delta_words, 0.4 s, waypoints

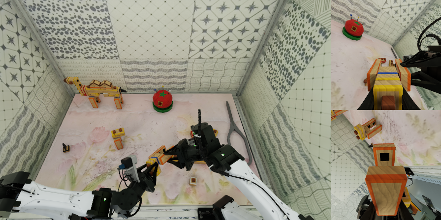R 8 638 284, -84 53 13, 35 70 -62, 31. L -52 647 253, 48 14 86, 74 -59 -32, 31. Camera 869, 0 77 63, 100 0 0

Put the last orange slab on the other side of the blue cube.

R left 3 down 11 away 5 tipaway 1 ccw 1 close 31 L right 16 up 26 near 12 tipnear 1 cw 5 tipright 7 close 31
